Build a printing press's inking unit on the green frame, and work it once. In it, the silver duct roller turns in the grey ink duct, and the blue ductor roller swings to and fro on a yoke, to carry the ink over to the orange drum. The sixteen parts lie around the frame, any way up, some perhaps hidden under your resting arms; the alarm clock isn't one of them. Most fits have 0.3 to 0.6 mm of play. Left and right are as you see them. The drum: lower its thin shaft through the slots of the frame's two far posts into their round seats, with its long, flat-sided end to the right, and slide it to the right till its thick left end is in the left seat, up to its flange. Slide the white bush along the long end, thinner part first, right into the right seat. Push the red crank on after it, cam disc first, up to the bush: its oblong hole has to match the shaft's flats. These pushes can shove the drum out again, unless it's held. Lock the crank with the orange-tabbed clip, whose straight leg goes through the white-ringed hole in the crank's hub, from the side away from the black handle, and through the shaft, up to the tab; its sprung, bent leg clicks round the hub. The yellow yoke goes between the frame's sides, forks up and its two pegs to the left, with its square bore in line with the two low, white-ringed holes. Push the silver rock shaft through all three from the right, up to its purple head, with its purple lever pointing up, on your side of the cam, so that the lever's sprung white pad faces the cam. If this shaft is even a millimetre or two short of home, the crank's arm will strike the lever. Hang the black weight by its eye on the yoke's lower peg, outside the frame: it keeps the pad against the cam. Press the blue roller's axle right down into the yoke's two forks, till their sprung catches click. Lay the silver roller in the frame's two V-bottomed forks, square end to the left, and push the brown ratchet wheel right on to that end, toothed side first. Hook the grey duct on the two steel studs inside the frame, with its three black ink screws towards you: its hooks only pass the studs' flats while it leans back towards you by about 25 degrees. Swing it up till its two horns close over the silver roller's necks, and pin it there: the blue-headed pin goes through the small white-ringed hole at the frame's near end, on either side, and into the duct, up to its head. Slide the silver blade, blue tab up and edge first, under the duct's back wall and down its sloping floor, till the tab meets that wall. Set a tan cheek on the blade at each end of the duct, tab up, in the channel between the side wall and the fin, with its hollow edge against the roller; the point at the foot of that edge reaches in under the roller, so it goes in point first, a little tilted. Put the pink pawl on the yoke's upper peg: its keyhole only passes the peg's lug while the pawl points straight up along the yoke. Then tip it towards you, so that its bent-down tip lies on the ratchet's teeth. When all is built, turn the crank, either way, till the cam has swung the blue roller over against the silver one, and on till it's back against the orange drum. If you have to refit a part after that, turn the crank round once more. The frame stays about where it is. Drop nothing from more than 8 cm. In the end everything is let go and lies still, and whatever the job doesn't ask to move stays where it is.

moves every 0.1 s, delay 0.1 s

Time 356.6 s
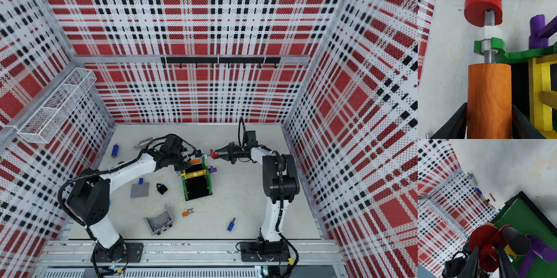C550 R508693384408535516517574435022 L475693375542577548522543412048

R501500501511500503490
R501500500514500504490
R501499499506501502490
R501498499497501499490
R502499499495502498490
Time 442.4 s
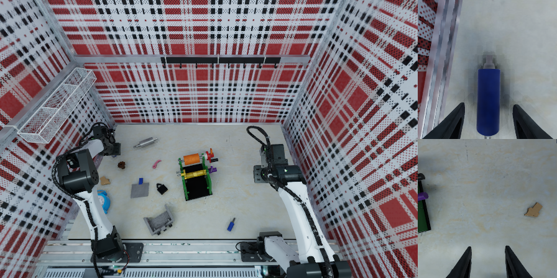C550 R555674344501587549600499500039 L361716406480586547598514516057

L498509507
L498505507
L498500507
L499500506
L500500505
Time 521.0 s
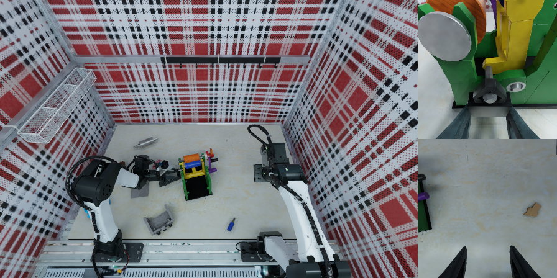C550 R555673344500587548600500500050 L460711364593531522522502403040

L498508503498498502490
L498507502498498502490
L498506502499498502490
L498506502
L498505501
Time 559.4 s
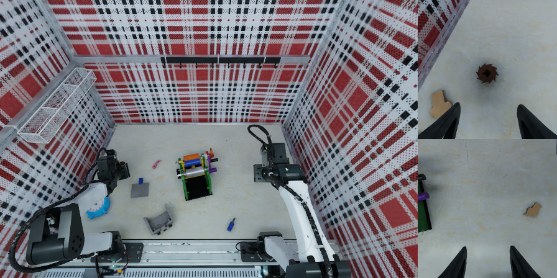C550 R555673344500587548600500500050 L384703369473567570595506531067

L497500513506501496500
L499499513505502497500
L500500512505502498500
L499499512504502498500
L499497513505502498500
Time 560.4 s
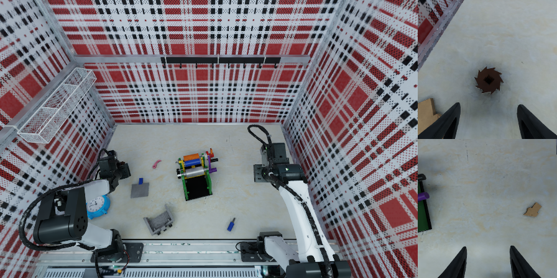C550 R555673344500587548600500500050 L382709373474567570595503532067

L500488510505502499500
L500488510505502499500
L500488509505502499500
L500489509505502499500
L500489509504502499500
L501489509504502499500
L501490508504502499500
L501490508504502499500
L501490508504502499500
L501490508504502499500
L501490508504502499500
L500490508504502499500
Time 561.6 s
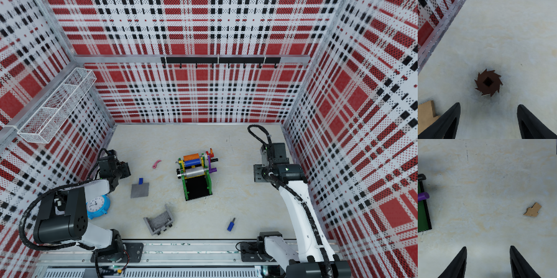C550 R555673344500587548600500500050 L382708374475566571595503531067

L500492506503502499500
L500495504
L500497502
L500497501
L499498501
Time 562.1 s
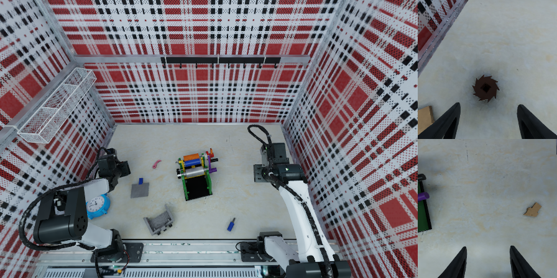C550 R555673344500587548600500500050 L382707375476564573595501530067

L499498500
L499498500
L499498501
L499498501
L499498500
L500494502495505502500
L500491503489511504500
L500488503483515506500
L502493499479518507500
L505504492474519507500
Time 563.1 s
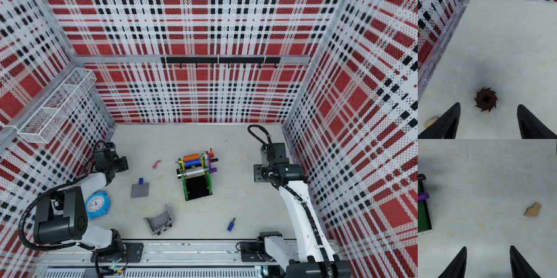C550 R555673344500587548600500500050 L381698381480567571598507521067

L506512488471520507500
L506515486470520507500
L505513486471520507500
L505512485472520506500
L505511485472520506500
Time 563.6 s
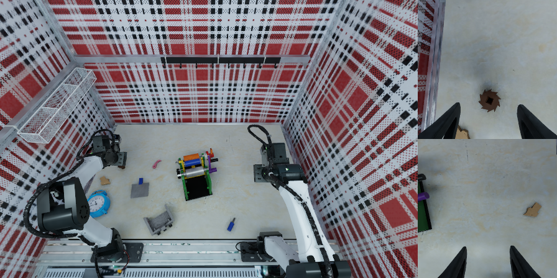C550 R555673344500587548600500500050 L381698383485582555598520496067

L505511485472520506500
L506511484472520506500
L505511483472520507500
L505510483471520507500
L505510483471521508500
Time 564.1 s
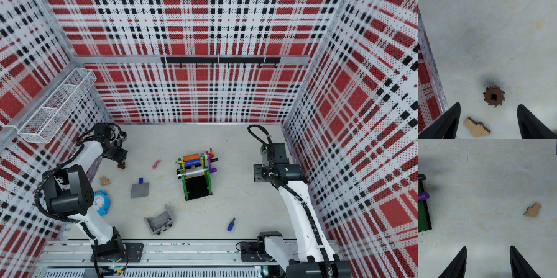C550 R555673344500587548600500500050 L381698385488593536592523470067

L505509482471521508500
L504510480470520508500
L503509479470520508500
L502509480470520508500
L502510478470520508500
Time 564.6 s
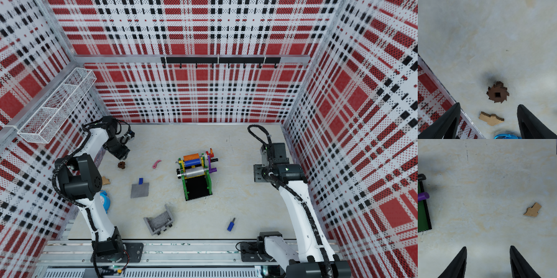C550 R555673344500587548600500500050 L382699387484598515580522444067

L502511478470520508500
L502511478470519508500
L501509477475515506500
L501508477475514505500
L500507477475514506500
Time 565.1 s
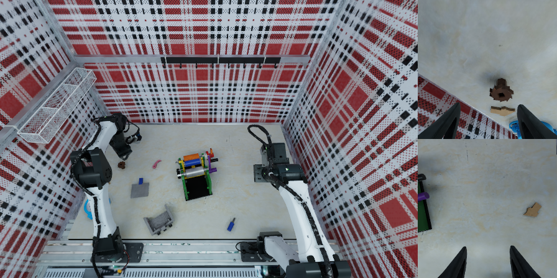C550 R555673344500587548600500500050 L382702388477597497566514426067

L500506480478512505500
L501506478481509503500
L501503475484506502500
L500500478488504501500
L500499481490503501500
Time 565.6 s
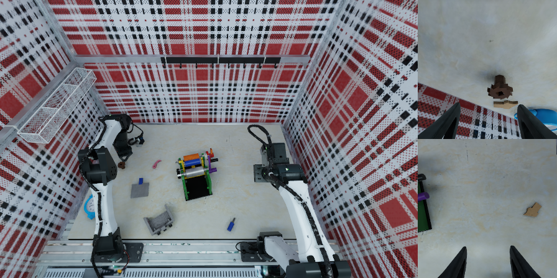C550 R555673344500587548600500500050 L382704388472595489559508419067

L501500482491502501500
L501500482491502501500
L501500482491502501500
L501500482491502500500
L501500482491502500500
L501500482491502500500
L502500482491502500500
L501500482491502500500
L501500484491501500500
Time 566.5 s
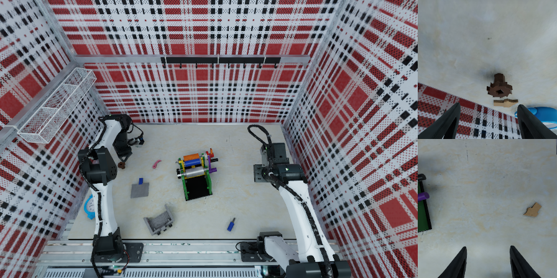C550 R555673344500587548600500500050 L382704387472595488558507419067

L501500485492501500500
L501500486493501500500
L501501487493501501500
L501501488493501501500
L501501488493501501500
L501501488494501500500
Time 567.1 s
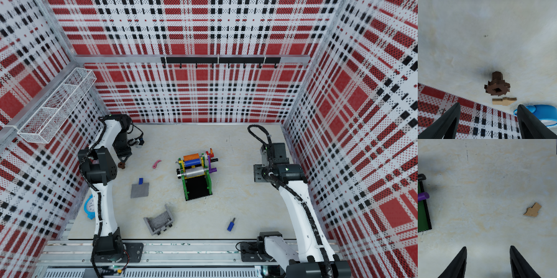C550 R555673344500587548600500500050 L382704386472595487558506419067

L501501488494501500500
L502501488494501500500
L502501488494501500500
L501501488494501500500
L502501488494501500500
L502501488494501500500
L499510486494501500500
L497517484494501500500
L496517484494501500500
L496511489497502501500
L495505492
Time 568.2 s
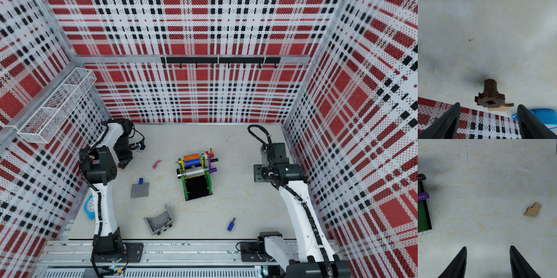C550 R555673344500587548600500500050 L382711383472594482557502418067

L494504491
L493500491
L493496493
L494495492
L494496491
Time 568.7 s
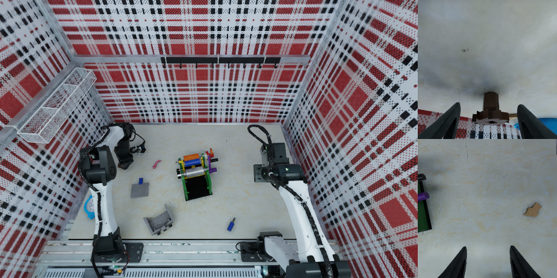C550 R555673344500587548600500500050 L381716383472594482557502418067

L494496491
L495494491
L496491492
L497489491
L497488491
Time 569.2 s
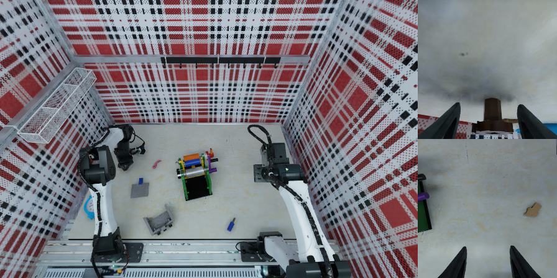C550 R555673344500587548600500500050 L380718383472594483556502417067

L498488491
L498488490
L498488490
L498488490
L498488490
L498488490
L498489491
L498493492
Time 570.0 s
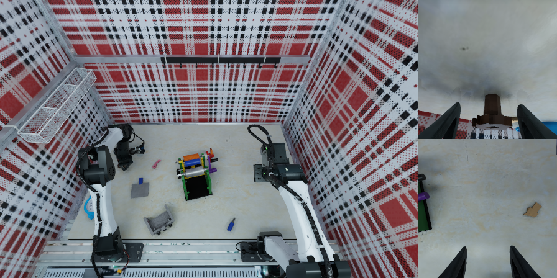C550 R555673344500587548600500500050 L380716382471594484556504417067

L499499493
L500502495
L501502498
hold
hold
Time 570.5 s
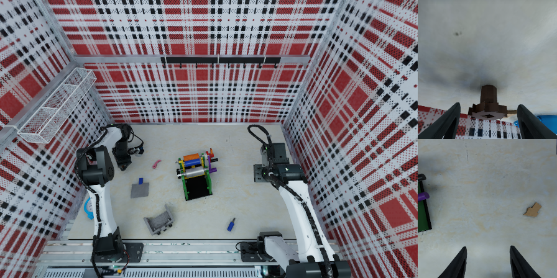C550 R555673344500587548600500500050 L379715380471594482556502417067

L500502501
L500502501
L500502501
L501502501
L501502501
L500502501
L500502501
L501502501
L500502501
L500502501500500499460
L500502501500500499460
L501502501500500500460
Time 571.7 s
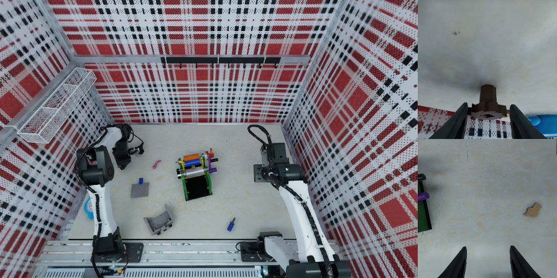C550 R555673344500587548600500500050 L379715380471594482556502417042

L501502501500500500460
L501502501500500499460
L501502501500500499460
L501502501
L501502501
L502502501
L502502501
L501502501
L501502501
L501502501
L501502501
L502502501
L501502501
L501502501
L501502501
L501502501
L501502502
L501502501
L501502501
L501501501
L501501501
L501502501
L501501501
L501501501
L501501501
L501501501
L501501501
L500502501
L501489501
L501477501
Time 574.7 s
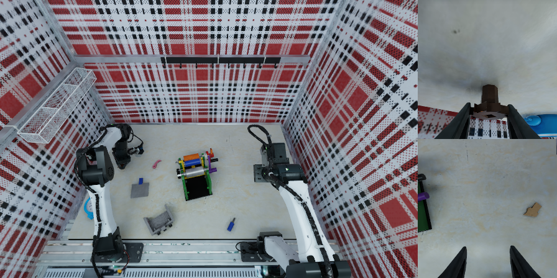C550 R555673344500587548600500500050 L379715380471594482556501417042

L506472501502502493490
L511473501504504487490
L516479498504506480490
L519480500506507477490
L522484502508509475490
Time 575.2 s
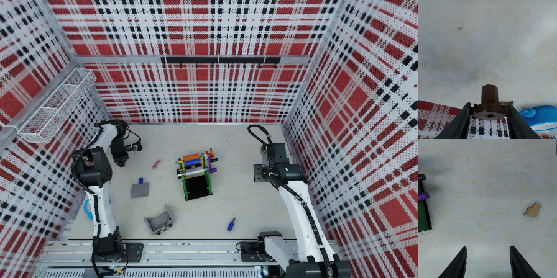C550 R555673344500587548600500500050 L381708380484597485553496415042

L525487504509509474490
L527492504509510473490
L527496504508510472490
L527499505509510472490
L527499506509510472490
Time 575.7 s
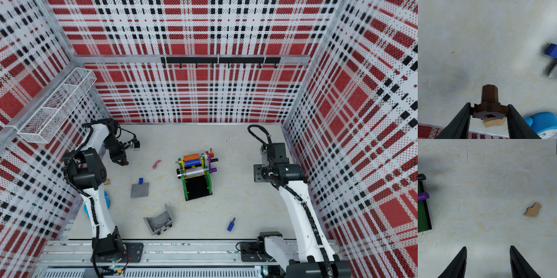C550 R555673344500587548600500500050 L387705380512599492542487410042

L528500506510510472490
L528499507511510472490
L528502506510510471490
L528502506510510471490
L528507506510510470490
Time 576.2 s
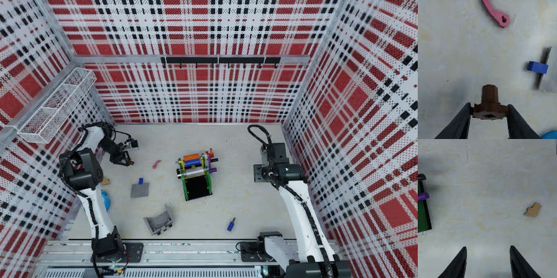C550 R555673344500587548600500500050 L394705380540591498528486405042

L529514504508510470490
L529522503506509470490
L526523503505508472490
L522518503505506477490
L517515502504504483490
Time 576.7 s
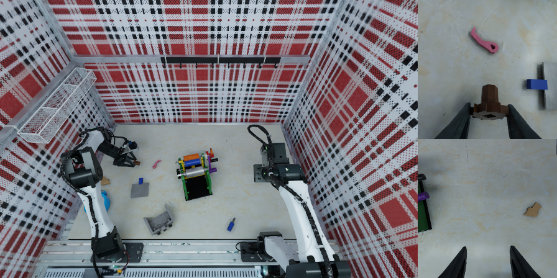C550 R555673344500587548600500500050 L401710381564577499514486402042

L513513502502502487490
L510514502501501490490
L508516501500500492490
L507516501500499493490
L506516501499499494490
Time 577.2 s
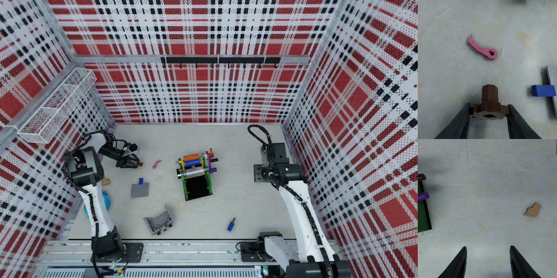C550 R555673344500587548600500500050 L403713381569572499510488401042

L506516501499499494490
L506514501499499494490
L506512500499499494490
L506510500498499494490
L506509500498499494490
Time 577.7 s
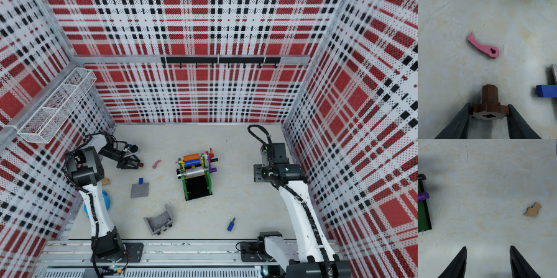C550 R555673344500587548600500500050 L403715382569572499510489401042

L506509500498499494490
L506508500498499495490
L505507500498499495490
L505507500498499495490
L505507500498499495490
L505507500498499495490
L505507500498499495490
L505506500499499495490
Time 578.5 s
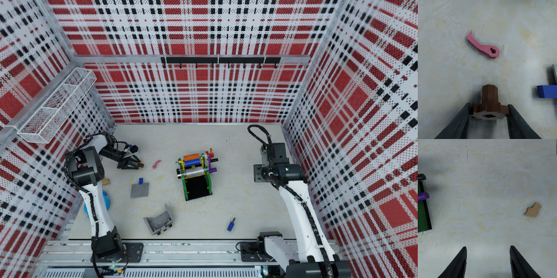C550 R555673344500587548600500500050 L403716381571571498510488401042

L504502500500499496490
L502502500
L501502499
L501503499
L501503499
L501503499
L501502499
L501502499
L501502499
L501502499
L501502499
L501502499
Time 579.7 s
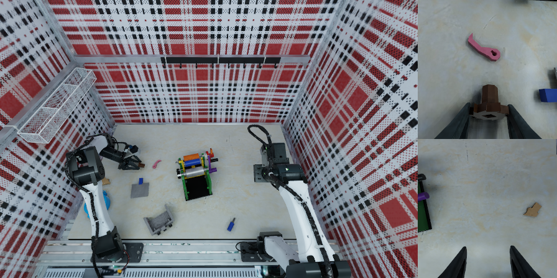C550 R555673344500587548600500500050 L404716382573568499510488401042

L500502499
L500501500
L500500501
L500500501500500500516
L500500501500500501516
L500500500500500501515
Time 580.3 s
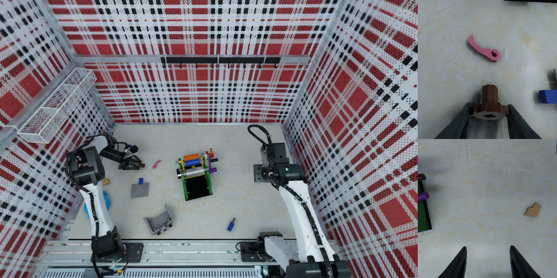C550 R555673344500587548600500500050 L404716382573568499511488401056

hold
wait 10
L491491500
L482483500
L478479500
L477480498
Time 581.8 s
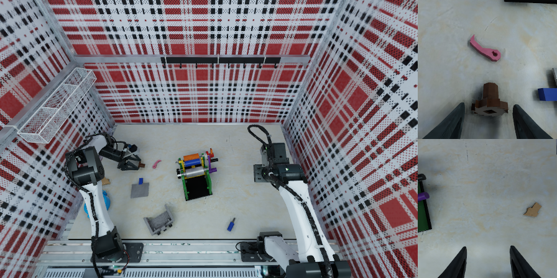C550 R555673344500587548600500500050 L401712383573569502512490401057

L484484494497497500500
L491485493495493499500
L497483494494486500500
L501476496495479500500
L502468502498474502500
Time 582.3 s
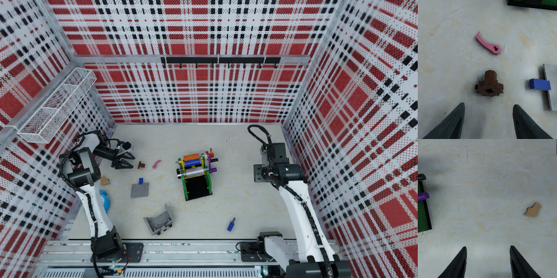C550 R555673344500587548600500500050 L398709380573569504522482404057

L501463510502472502500
L501466515502471502500
L501471515502470501500
L502475515501470500500
L502475515501470500500
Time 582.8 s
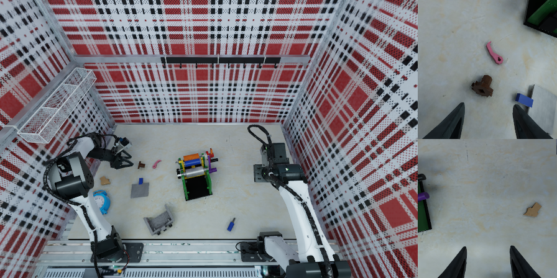C550 R555673344500587548600500500050 L399700379565572525554480418057

L502477517502471501500
L501480517501470502500
L499484516501470503500
L497486516501469504500
L495486517502469505500
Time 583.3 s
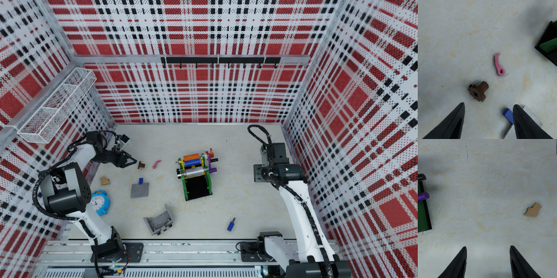C550 R555673344500587548600500500050 L403696379553574540578476442057

L494486517502469505500
L494486518503469505500
L493486517503468505500
L493486516503468505500
L492485516504467505500
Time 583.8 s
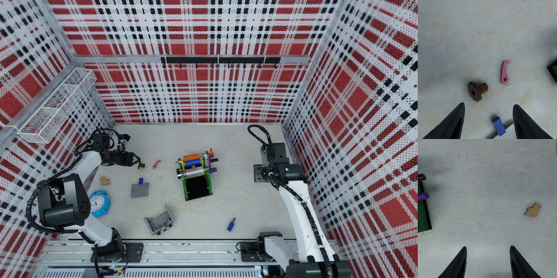C550 R555673344500587548600500500050 L405695379534579550593477473057

L492484516504467505500
L491485515504467505500
L491485515504467504490
L491486514504466504490
L491486512504466505494
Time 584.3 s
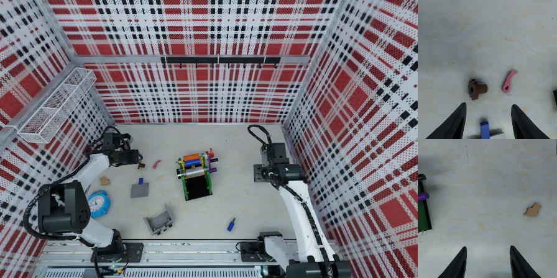C550 R555673344500587548600500500050 L407695380513583553598480507047

L491486512505466505500
L490485512505466505500
L490485512504466505500
L491486513504466505500
L492489512503466505500
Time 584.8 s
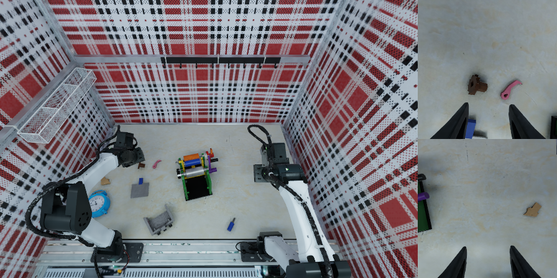C550 R555673344500587548600500500050 L409695381492585552590484540047

L491494509501466505500
L491495507501466505500
L491495507501466505500
L492496505501466505500
L493499504501467506500
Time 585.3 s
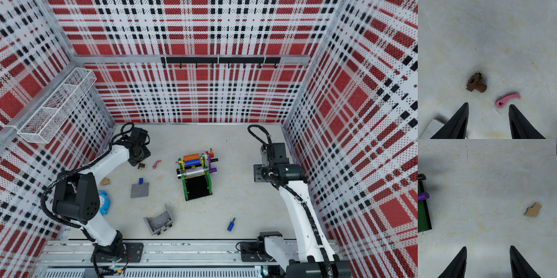C550 R555673344500587548600500500050 L410696382473587541571489570047

L493503502500467506500
L494507501500467507500
L494509501500467507500
L494510500500468507500
L494511499499469507500
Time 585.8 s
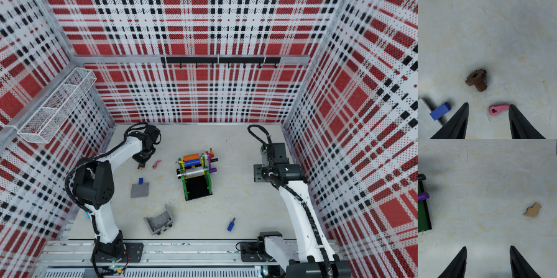C550 R555673344500587548600500500050 L412702383459588524541494591047

L494511499499471507500
L494510498499474507500
L495508497499478507500
L494502497500485507500
L494500498500488507500
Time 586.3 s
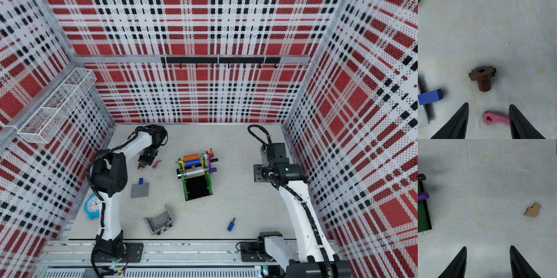C550 R555673344500587548600500500050 L413708383453588507512498599047

L495501498500489507500
L496503501500489507500
L496506500499489507500
L496506499498490507500
L495502499498494506500
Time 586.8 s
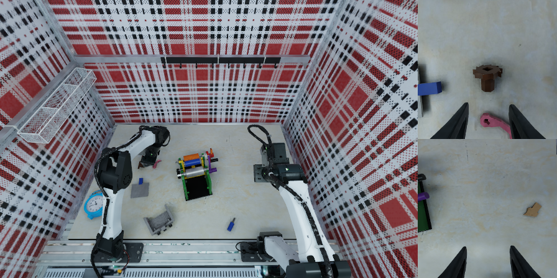C550 R555673344500587548600500500050 L413710383451587500498499600047

L495499499499497505500
L495497499499499505500
L496497501500500505500
L496497501500500505500
L496497502500501505500
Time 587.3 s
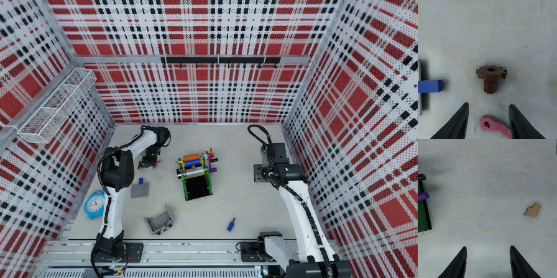C550 R555673344500587548600500500050 L413711382450587498494499600047

L496497502499501505500
L496497502499501505500
L496497502499501505500
L496498501499501505500
L496498501499501505500
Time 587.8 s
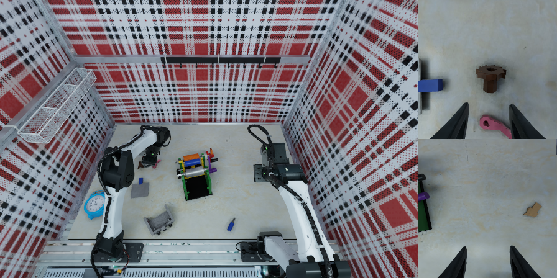C550 R555673344500587548600500500050 L413710382450587498494499600047

L496499501499501505500
L496499501499501505500
L496499501499501504500
L496499501499502504500
L496499501499502505500
L496499502499502505500
L496499501499501505500
L496499501499502504500
L496499501499502504500
L496499501499502505500
L496499501499501505500
L496499501499501505500
L496499502499502504500
L496499501499502504500
L491506502499503505500
L487512502499504505500
L486513502499504505500
L486511504500504505500
L485508508501503505500
L484507507501503505500
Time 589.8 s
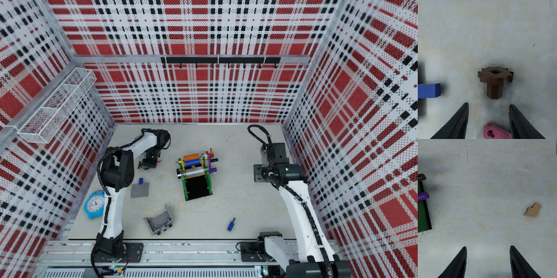C550 R555673344500587548600500500050 L412715381450587497496501600047

L485506506501503505500
L485506505501503506500
L486505505501503506500
L486505505501503506500
L486504505501502506500
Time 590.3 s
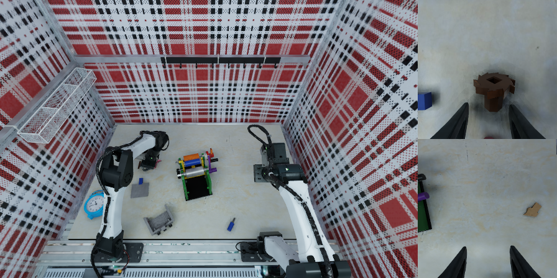C550 R555673344500587548600500500050 L410719381450587498497501600047

L487502505501502506500
L488499505501502506500
L489499504500502506500
L489498503500502506500
L489498503500502506500
